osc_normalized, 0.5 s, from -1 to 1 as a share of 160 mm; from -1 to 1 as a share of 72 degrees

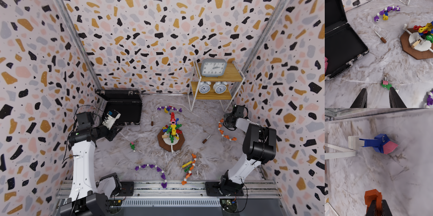R 437 -436 62, 60 -18 -78, -80 -11 -59, 6. L 257 287 239, 62 -46 -64, -60 -80 0, 31. Camera -129 62 879, 64 -2 -77, 0 -100 2

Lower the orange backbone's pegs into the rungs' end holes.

[0.165, 0.185, 0.219, 0.011, -0.116, 0.092, 1.00, 0.299, -0.038, 0.130, -0.022, -0.105, -0.001, 0.35]
